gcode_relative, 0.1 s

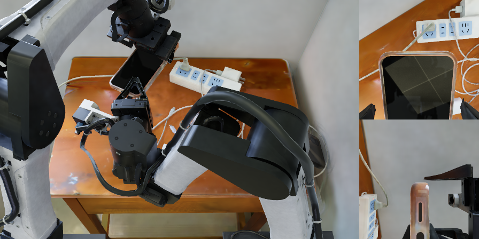R 313 64 157, 100 -1 2, -2 9 100, 14. L 390 37 180, 22 -18 -96, -51 -86 5, 92. Camera -114 -1 699, 54 -3 -84, -2 -100 3

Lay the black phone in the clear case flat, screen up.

T1 G91 G1 X0.0 Y0.0 Z0.0 A0.0 B0.0 C0.0 S0.0
T2 G91 G1 X-0.5 Y0.1 Z0.1 A0.2 B-0.1 C-0.1 S91.8
